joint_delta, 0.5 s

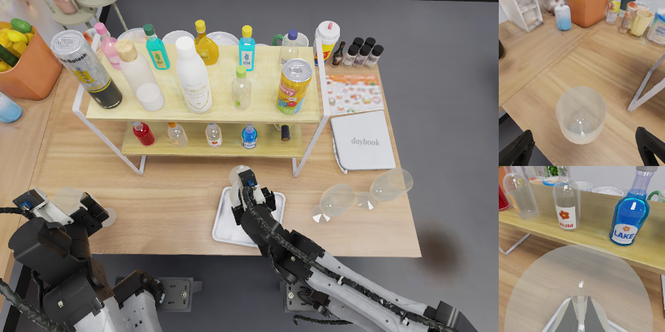R joints 54 61 29 7 29 13, 260 -8 188, 85 36 -38, 39 -92 0, 8. L joints 40 29 37 -39 0 0, 178 378 232, 66 55 -51, 64 -77 1, 93. Camera 46 -16 828, 38 -1 -93, 1 -100 2

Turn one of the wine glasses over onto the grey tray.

R505499498518511499492 L501502497485498505501
